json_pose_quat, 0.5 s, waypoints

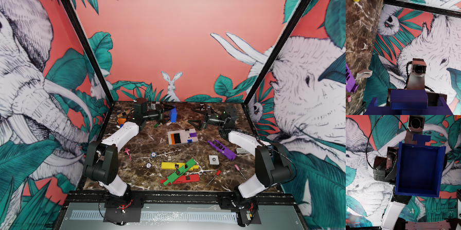R 350 -50 297, 18 98 5, -12 7 -99, 91. L 396 59 273, 37 -91 -18, 23 -10 97, 64. Camera -129 56 874, 64 -1 -77, 1 -100 1
{"right": {"position": [0.350, -0.050, 0.297], "rotation": [0.723, -0.682, 0.110, -0.017], "gripper": 0.091}, "left": {"position": [0.396, 0.059, 0.273], "rotation": [0.637, 0.738, 0.212, 0.067], "gripper": 0.064}}

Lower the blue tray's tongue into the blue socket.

{"right": {"position": [0.349, -0.048, 0.297], "rotation": [0.722, -0.684, 0.103, -0.016], "gripper": 0.090}, "left": {"position": [0.395, 0.053, 0.294], "rotation": [0.660, 0.727, 0.168, 0.086], "gripper": 0.050}}
